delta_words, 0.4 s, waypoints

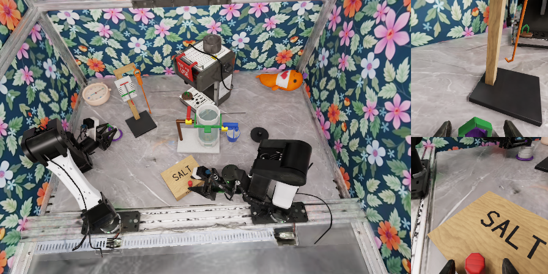R -57 813 301, -93 32 18, 20 2 98, 39. L -422 812 550, 53 14 83, 84 0 -54, 46. Camera 875, -1 85 53, 100 1 0

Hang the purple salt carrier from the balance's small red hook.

R right 32 up 79 away 14 tipaway 2 ccw 2 tipleft 3 open 1 L left 1 tipaway 0 close 1
